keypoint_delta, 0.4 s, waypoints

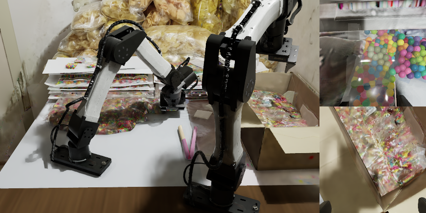R 319 324 847, 21 88 43, 91 -2 -41, 94. L 52 628 1146, -1 80 60, 100 1 0, 49. Camera 642, 0 48 88, 100 0 0

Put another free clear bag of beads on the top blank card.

R500500500 L500500502496500500505500500
